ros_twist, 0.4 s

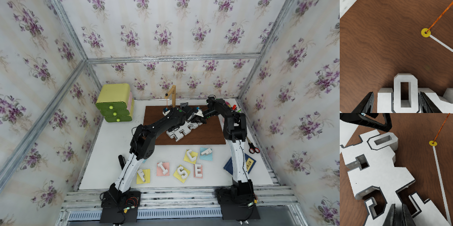R 473 -128 54, -6 82 -57, 100 8 1, 8. L 421 36 82, 44 32 -84, 58 -81 0, 61. Camera -124 35 866, 64 0 -77, -2 -100 -2

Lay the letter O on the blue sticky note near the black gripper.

right_twist: {linear: {x: 0.000, y: 0.000, z: 0.000}, angular: {x: 0.00, y: 0.00, z: 0.00}}
right_gripper: {position: 0.008}
left_twist: {linear: {x: 0.063, y: 0.004, z: -0.039}, angular: {x: 0.00, y: 0.00, z: 0.00}}
left_gripper: {position: 0.062}
